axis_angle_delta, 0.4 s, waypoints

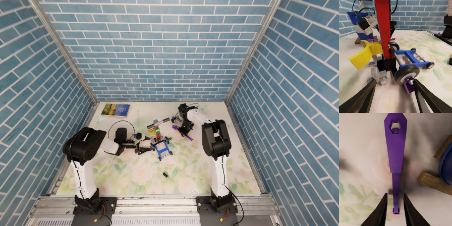R 408 -174 18, 2 3 -100, 78 -62 0, 32. L 325 66 28, 12 -96 -25, -99 -13 2, 73. Camera -53 -58 801, 64 -1 -77, -1 -100 1

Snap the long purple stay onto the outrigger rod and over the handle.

right position: 0.1 0.0 -0.1; rotation: 0.24 -0.96 -0.17 0.3; gripper: 2.7
left position: 0.2 -0.3 0.1; rotation: 0.34 -0.67 0.66 1.4; gripper: 7.0
